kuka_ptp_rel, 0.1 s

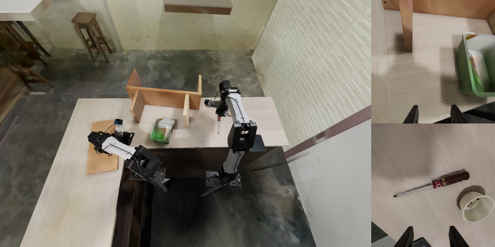R joints 7 107 97 -72 5 -66, 384 -198 482, 15 -6 -99, 94 -31 16, 41. L joints 66 65 45 -62 49 64, 190 346 479, 72 -22 -66, -12 -97 20, 37. Camera -170 6 1317, 48 2 -88, 7 -100 2

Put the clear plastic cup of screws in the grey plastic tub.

R: PTP_REL {A1 -2.74, A2 2.39, A3 1.58, A4 1.31, A5 0.02, A6 -1.98}
R: GRIP(42.3)
L: GRIP(37.5)
